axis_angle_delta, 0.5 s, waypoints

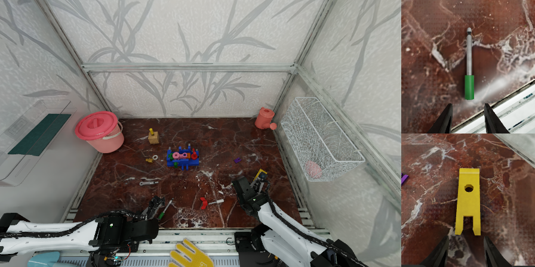R 215 -322 43, 57 -45 -69, -62 -78 -1, 44. L 80 140 52, 40 -26 -88, -50 -87 2, 34. Camera -53 -57 797, 64 0 -77, 0 -100 0

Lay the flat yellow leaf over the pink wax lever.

right position: 2.4 -2.1 -2.8; rotation: 0.02 -0.02 -1.00 0.5; gripper: 4.3
left position: 1.5 -1.2 -3.5; rotation: -0.45 0.88 -0.16 0.6; gripper: 3.4
